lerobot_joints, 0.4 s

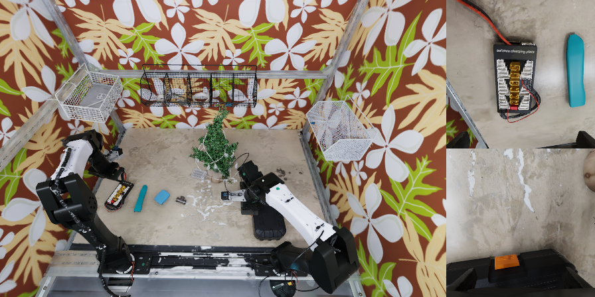R joints 30 70 56 -59 -3 -61, 214 -166 127, 22 20 -96, 97 2 22, 82. L joints 20 103 92 -79 0 33, 311 416 140, -1 0 -100, -26 -97 0, 85. Camera -141 -85 890, 64 1 -77, 1 -100 0
{"right_j1.pos": 30.0, "right_j2.pos": 70.1, "right_j3.pos": 55.9, "right_j4.pos": -58.6, "right_j5.pos": -3.4, "right_j6.pos": -61.2, "right_grip.pos": 90, "left_j1.pos": 20.4, "left_j2.pos": 102.6, "left_j3.pos": 91.9, "left_j4.pos": -79.1, "left_j5.pos": 0.3, "left_j6.pos": 33.4, "left_grip.pos": 94}

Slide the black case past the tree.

{"right_j1.pos": 29.8, "right_j2.pos": 71.8, "right_j3.pos": 55.0, "right_j4.pos": -62.7, "right_j5.pos": -4.5, "right_j6.pos": -61.6, "right_grip.pos": 89, "left_j1.pos": 20.7, "left_j2.pos": 103.0, "left_j3.pos": 91.8, "left_j4.pos": -78.6, "left_j5.pos": 0.5, "left_j6.pos": 34.0, "left_grip.pos": 94}
